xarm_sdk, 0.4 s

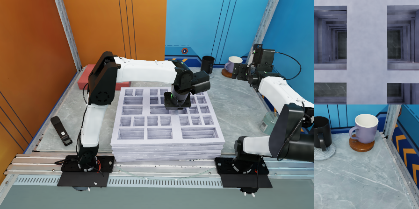R 334 -368 242, 89 -23 -39, -23 -97 4, 93. L 200 -41 133, 44 5 -90, 6 -100 -3, 3. Camera -385 33 676, 74 0 -67, 1 -100 1
right.set_servo_cartesian([333.7, -368.5, 241.7, 173.8, -67.0, -7.9])
right.set_gripper_position(850)
left.set_servo_cartesian([200.3, -40.8, 133.0, -178.4, -26.1, 2.7])
left.set_gripper_position(27)

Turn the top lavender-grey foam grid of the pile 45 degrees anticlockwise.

right.set_servo_cartesian([333.7, -368.5, 241.9, 173.9, -67.1, -7.9])
left.set_servo_cartesian([196.3, -39.5, 128.6, -179.7, -25.5, 3.1])
left.set_gripper_position(18)
